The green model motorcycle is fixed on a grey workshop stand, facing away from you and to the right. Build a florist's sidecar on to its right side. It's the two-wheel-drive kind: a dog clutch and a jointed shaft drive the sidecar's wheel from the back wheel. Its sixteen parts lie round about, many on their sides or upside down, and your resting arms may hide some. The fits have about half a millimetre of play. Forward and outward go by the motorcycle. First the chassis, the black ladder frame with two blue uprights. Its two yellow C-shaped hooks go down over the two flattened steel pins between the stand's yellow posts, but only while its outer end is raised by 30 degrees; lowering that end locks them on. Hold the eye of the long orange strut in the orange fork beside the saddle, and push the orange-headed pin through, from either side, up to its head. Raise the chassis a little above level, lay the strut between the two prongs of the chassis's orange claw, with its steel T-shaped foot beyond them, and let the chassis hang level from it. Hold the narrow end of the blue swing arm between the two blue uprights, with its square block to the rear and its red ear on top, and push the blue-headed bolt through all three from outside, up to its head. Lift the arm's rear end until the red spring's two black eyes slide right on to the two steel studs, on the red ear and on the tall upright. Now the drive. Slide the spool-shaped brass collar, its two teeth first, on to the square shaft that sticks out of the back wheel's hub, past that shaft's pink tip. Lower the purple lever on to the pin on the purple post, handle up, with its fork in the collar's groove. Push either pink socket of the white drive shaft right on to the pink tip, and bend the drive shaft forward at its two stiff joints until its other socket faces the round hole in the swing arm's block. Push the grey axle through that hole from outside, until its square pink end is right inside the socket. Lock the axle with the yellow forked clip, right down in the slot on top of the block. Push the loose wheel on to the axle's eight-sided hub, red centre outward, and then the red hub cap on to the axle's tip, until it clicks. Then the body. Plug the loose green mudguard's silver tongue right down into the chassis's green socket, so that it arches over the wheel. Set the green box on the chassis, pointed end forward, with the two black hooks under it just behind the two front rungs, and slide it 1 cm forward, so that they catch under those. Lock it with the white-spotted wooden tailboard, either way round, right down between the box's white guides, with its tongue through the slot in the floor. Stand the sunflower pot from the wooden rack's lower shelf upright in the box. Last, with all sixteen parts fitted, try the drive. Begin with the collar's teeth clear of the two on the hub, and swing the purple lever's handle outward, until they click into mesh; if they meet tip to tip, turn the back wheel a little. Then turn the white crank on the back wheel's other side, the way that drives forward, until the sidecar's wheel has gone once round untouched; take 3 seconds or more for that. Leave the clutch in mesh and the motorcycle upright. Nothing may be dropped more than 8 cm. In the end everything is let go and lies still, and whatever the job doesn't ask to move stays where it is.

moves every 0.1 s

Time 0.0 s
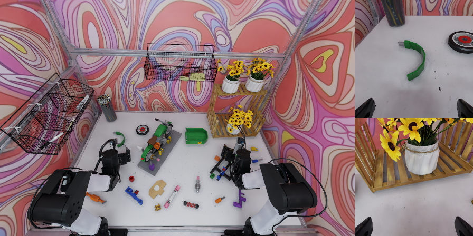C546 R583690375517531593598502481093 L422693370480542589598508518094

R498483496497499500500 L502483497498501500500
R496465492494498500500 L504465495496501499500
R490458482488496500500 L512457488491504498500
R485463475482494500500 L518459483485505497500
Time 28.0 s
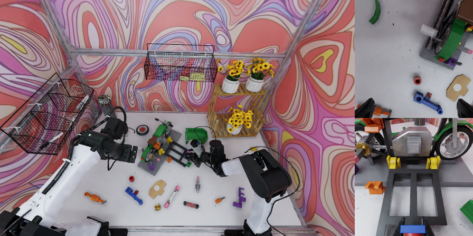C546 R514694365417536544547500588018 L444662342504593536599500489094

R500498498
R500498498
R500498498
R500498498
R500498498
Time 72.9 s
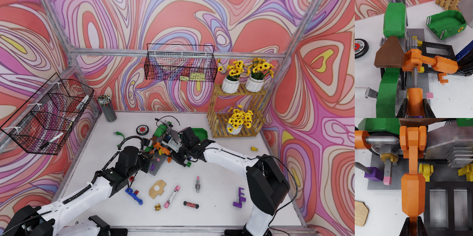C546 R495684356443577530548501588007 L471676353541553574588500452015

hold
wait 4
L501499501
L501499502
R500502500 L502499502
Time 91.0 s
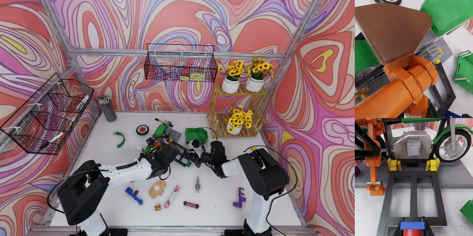C546 R514693365416531544547501588018 L485686363498564577581456538023

R499502500 L501503500
L501503500
L501503500
L501503499
L501503499
L501503499
L501503499
L501503499
R500502499 L502499498496502494490
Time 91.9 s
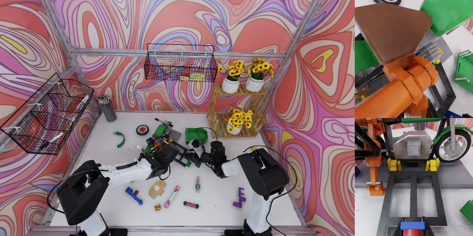C546 R514693365416531544547501588018 L485686363498563577581456538023

R500503499499500499490 L504496497494502488490
R501502499498500498490 L506494496491502482490
R501503499497500497490 L507492495490501479490
R500496500496500495490 L507492496491500480490
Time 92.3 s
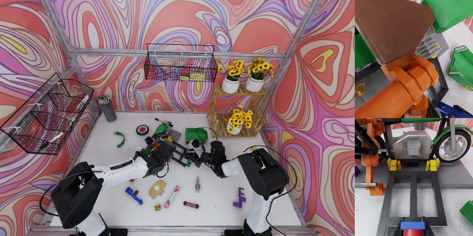C546 R514693366416532544547501588018 L487685362509569572576449539023

R499490500496500493490 L507493496491499482490
R498486500494500489490 L505495497493498487490
R496483499492500486490 L504497497495498491490
R495481499491500485490 L502497498497498494490
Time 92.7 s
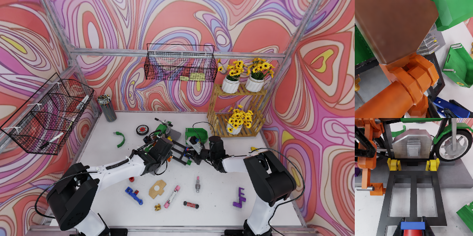C546 R513690367419542542546501589018 L488684362516571569571443542023

R495481499491501484490 L502498497498498495490
R498487498493501488490 L502498497498498496490
R498489497494501490490 L502498496498498496490
R498491497495501491490 L502499496498498497490
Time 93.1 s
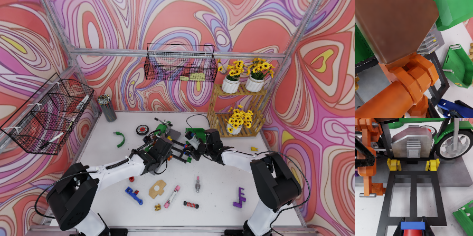C546 R512686367424553539546501589018 L488683362517571569570442542023

R499493497496501493490 L501499496
R500495496497501496490 L500500496
R501498496 L500500496
R501498496 L497501498501500505490
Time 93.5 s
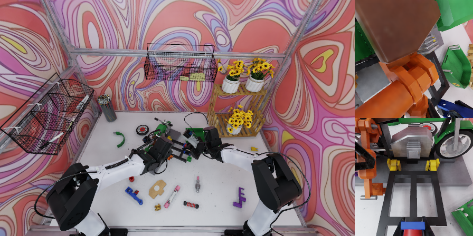C546 R512685368427557538546501589018 L488683362518571568567441544023

R501498496 L494501501504499510490
R501498496 L493503501506499514490
R501498496 L492504502508499516490
R501499496 L492504502508499517490
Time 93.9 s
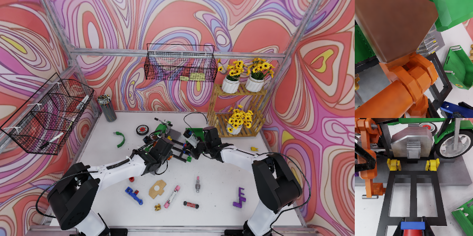C546 R512684367428557538547501588018 L488684362514570570571443542023

R502499496 L492504502507499516490
R502500497 L494505501506499513490
R502500497 L495505500505499511490
R502500497 L495505500505499510490
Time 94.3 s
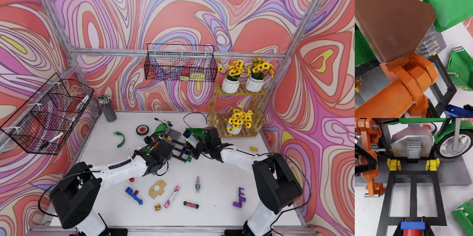C546 R511684367428558538547500588018 L487684362511569571573446541023

R502500497 L495505500505500510490
R502500497 L495505500505500510490
R502501498 L496504500504500508490
R501500498 L496504500504499507490
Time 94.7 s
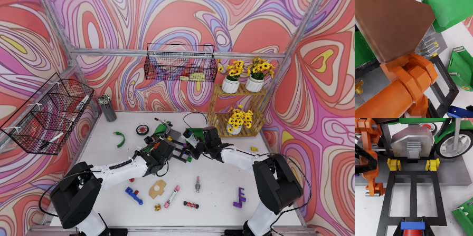C546 R512684367428558538547500588018 L487684362509569572575448540023

R501501498 L496504500504499507490
R501501498 L496503500503499506490
R501501498 L497502500502499505490
R500501498 L498502500
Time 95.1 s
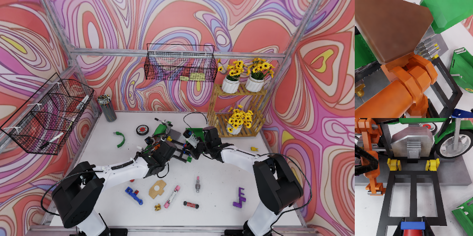C546 R512684367428558538547500588018 L486685362506567574578450539023

R499501498 L498502500
R499501498
R499501498 L498501500
R500501498
R500501498
R500501498
R499501498
R499501498
R499501498
hold
L499501500499500500526
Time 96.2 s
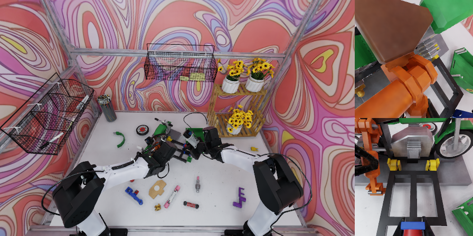C546 R512684367428558538547500588018 L486685362505566575578451539024

L499501500499500500526
L499501500499500500522
L502498502
L503497502
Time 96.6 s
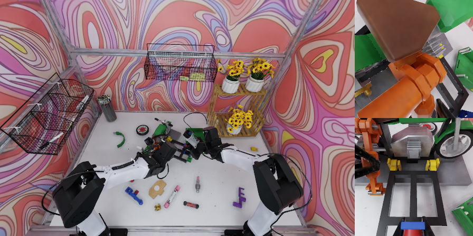C546 R512684367428558538547500588018 L485686362503567574579453540046

L503497503
L503497503
L503497502
L504497502
L504497502
L504497502
L504497502
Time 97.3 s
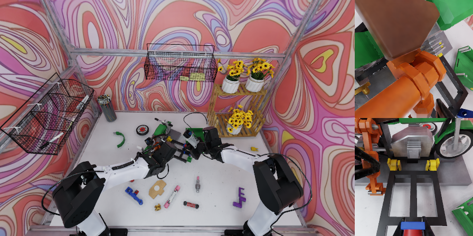C546 R512684367428558538547500588018 L486686361504568573579453539046

L503497502
L502497502
L501497501
L501497501
